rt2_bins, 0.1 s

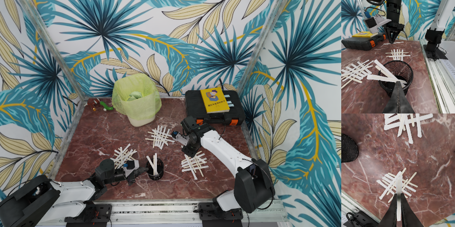R 259 -171 111, 15 10 -98, 82 -57 6, 7. L 165 45 106, 25 -94 -21, -97 -25 -3, 0. Camera -95 -62 877, 62 -2 -79, -2 -100 1

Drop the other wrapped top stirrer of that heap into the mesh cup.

0 126 135 138 138 120 124 255 128 128 128 128 128 128 255
